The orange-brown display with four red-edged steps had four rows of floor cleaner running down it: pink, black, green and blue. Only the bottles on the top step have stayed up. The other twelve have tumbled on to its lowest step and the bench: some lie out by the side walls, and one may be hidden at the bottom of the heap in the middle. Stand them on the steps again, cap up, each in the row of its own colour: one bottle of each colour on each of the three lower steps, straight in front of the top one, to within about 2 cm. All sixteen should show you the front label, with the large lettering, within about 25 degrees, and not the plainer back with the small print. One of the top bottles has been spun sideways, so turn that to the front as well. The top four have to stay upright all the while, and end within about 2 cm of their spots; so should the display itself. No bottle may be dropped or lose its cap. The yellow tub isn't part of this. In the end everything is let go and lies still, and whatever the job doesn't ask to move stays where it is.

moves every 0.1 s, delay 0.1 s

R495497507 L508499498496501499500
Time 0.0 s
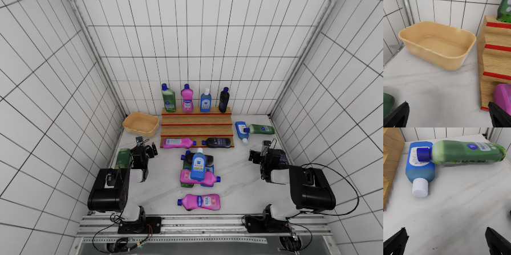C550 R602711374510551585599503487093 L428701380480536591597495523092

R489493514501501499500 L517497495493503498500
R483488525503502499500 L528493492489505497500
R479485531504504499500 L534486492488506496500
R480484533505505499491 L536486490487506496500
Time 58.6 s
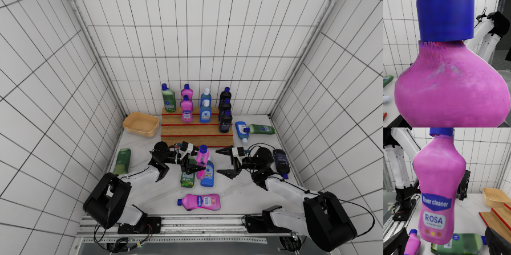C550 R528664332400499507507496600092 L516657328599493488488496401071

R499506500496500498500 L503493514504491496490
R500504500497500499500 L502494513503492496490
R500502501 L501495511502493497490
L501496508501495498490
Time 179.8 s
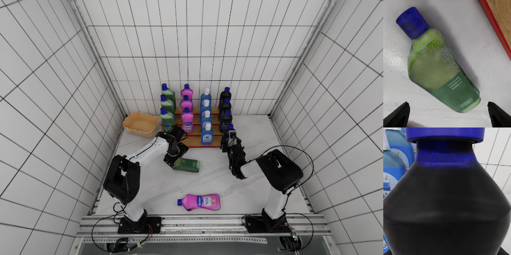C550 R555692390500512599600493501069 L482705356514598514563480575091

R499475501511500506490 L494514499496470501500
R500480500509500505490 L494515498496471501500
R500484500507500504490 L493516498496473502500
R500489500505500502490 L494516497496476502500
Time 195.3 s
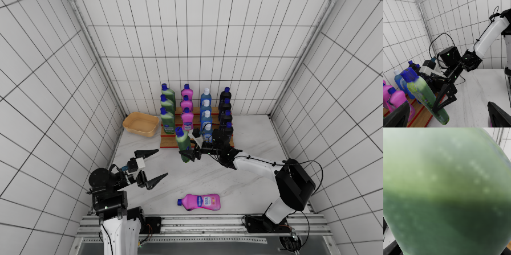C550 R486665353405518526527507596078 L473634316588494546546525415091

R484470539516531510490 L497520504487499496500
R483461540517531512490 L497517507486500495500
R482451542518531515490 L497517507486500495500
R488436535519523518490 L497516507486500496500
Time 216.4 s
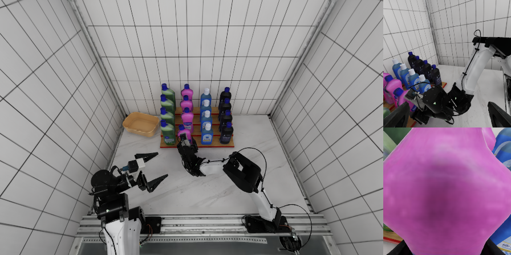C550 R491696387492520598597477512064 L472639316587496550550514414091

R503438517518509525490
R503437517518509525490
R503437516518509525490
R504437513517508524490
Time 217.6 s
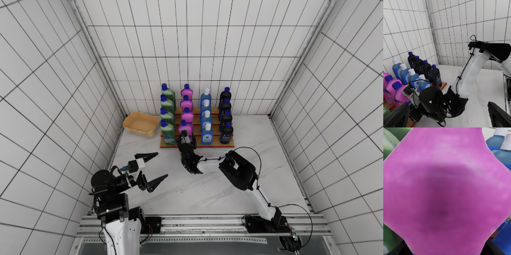C550 R492689393499508600599489502064 L472639316587496550550514414091

R501467499508500511490
R500473498506499509490
R499478498505499507490
R499486498503499504490
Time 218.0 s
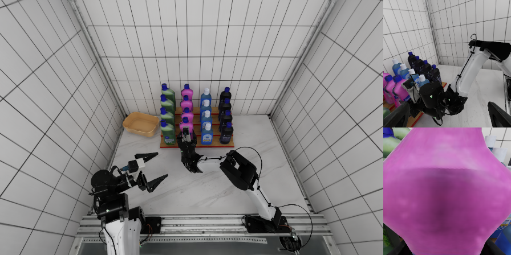C550 R492682393501502600600497500064 L472639316587496550550514414091

R498496499
R497505499
R497508500498498498490
R498508500498499498490
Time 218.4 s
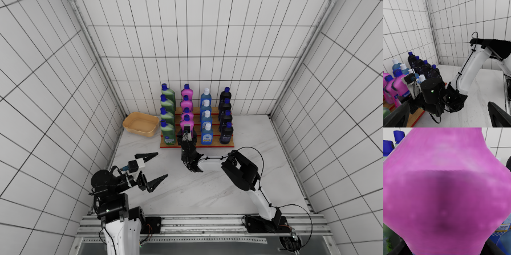C550 R492679393501499600600501499064 L472639316587496550550514414091

R498513505498499498490
R499519509497499498490
R499530517497499498490
R499541524496499498490
R498554525495498498490
R498565522494498497490
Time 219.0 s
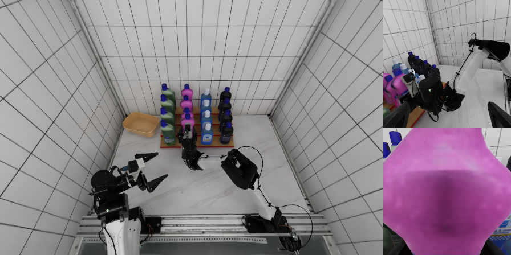C550 R493680397501499600600503499064 L472639316587496550550514414091

R496560512495497497490
R494548506497497498490
R495536502497498498490
R496530501497499498490
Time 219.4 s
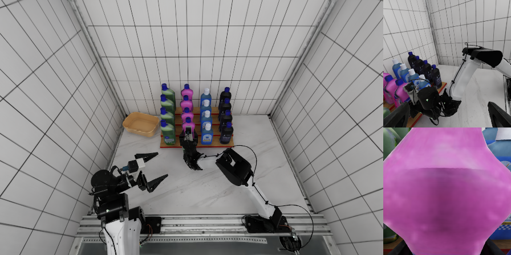C550 R494695402500505600600499500064 L472639316587496550550514414091

R498532500496499496490
R499538500495499494490
R500542499494499493529
R500544498494499492529
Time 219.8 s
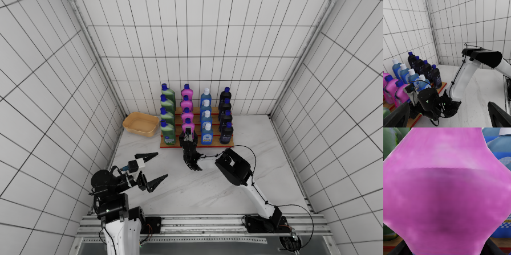C550 R494696402500505600600499500071 L472639316587496550550514414091

R500543498493499492521
R502553497490499488500
R502556493489500487500
R502553489490500487500
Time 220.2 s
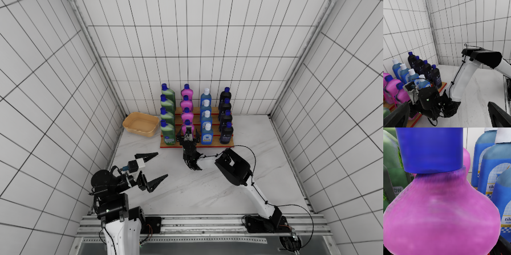C550 R493692402500501600600504500092 L472639316587496550550514414091

R502546481491499488500
R501541473492499489500
R501533465492500490500
R500521463494500492500
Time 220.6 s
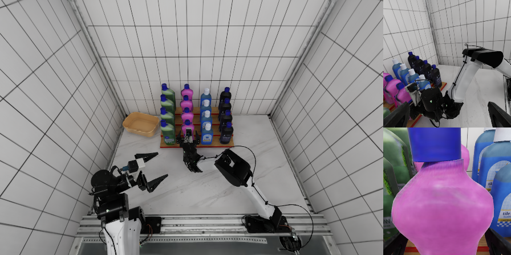C550 R493692397499500600600504501092 L472639316587496550550514414091

R502516463495501493500
R504518465495501494500
R505530476494502491500
R505540486492502488500
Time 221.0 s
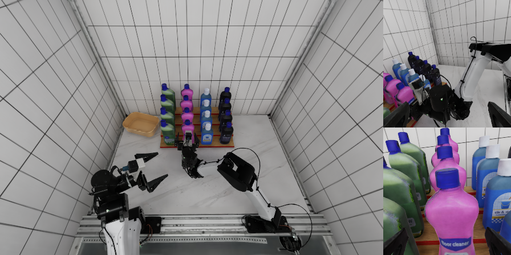C550 R491682386498495600599512503092 L472639316587496550550514414091

R505547494491502486500
R506550496490502485500
R505550496490501485500
R504550497490501484500
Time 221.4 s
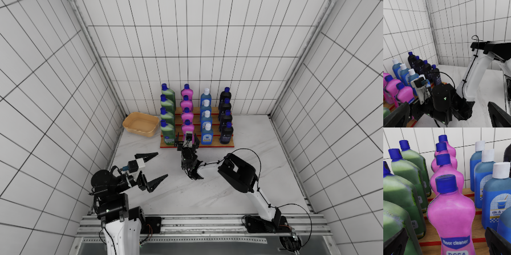C550 R492682386499495600599513501092 L472639316587496550550514414091

R502545497491500485500
R500538498492500487500
R499534499494500489500
R499527499495500492500
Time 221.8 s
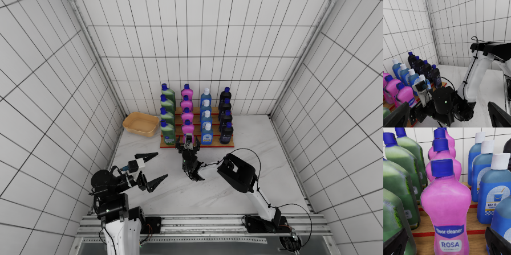C550 R493690385500501600600505500092 L472639316587496550550514414091

R499516499497499495500
R499504499
R499497500
R499496500
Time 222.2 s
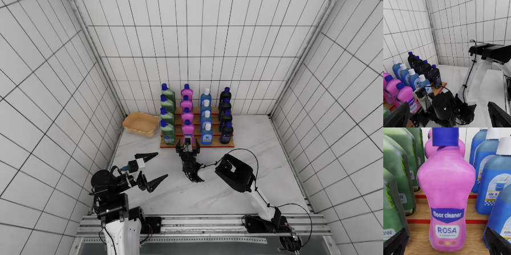C550 R493695385500504600600500500092 L472639316587496550550514414091

R499495500
R499495500
R499496500
R499496500
R499496500
R499496500
R500496500
R500496500
R500496500
R500497500
R500497500
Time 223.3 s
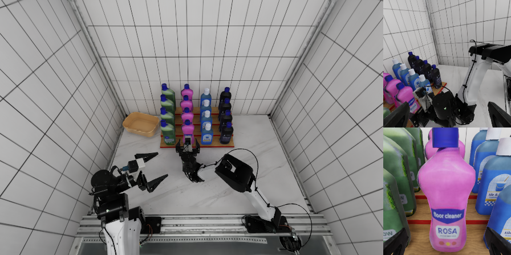C550 R493695385500504600600500500092 L472639316587496550550514414091

R500498500
R500498500
R500498500
R500498500
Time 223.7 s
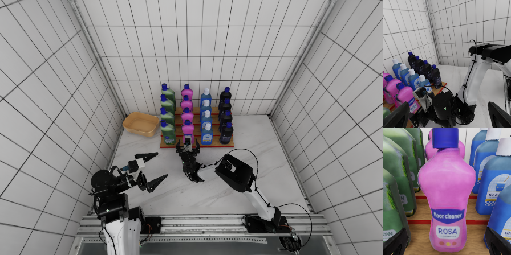C550 R493695385500504600600500500092 L472639316587496550550514414091

R500498500
R500498500
hold
hold
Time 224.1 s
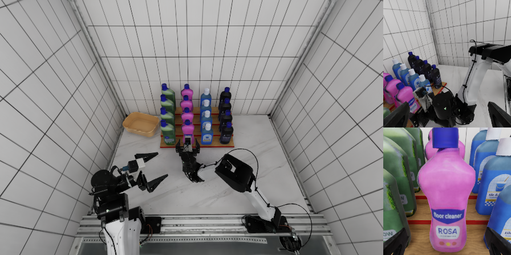C550 R493695385500504600600500500092 L472639316587496550550514414091

hold
hold
hold
hold
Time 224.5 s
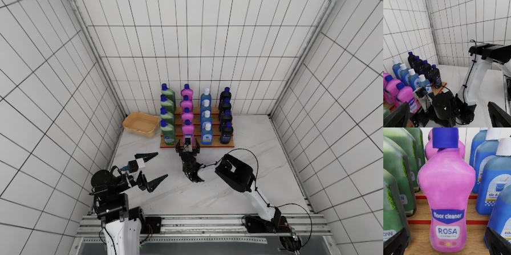C550 R493695385500504600600500500092 L472639316587496550550514414091

done
